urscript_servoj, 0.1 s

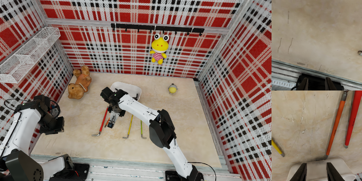R joints 53 135 125 -66 9 -114, 327 91 91, 24 10 -97, 22 96 15, 35. L joints 25 71 56 -75 0 5, 169 385 127, 1 0 -100, 34 -94 1, 27. Camera -53 -29 802, 63 1 -78, 6 -100 3
servoj([0.9186, 2.3481, 2.1769, -1.1597, 0.1488, -1.9892]) # right
rq_move(160) # right
servoj([0.4405, 1.2375, 0.9777, -1.3080, 0.0016, 0.0929]) # left
rq_move(181) # left

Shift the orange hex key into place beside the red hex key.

servoj([0.8986, 2.4195, 2.3297, -1.2011, 0.1015, -1.9614]) # right
rq_move(159) # right
servoj([0.4411, 1.2375, 0.9777, -1.3080, 0.0016, 0.0918]) # left
rq_move(178) # left
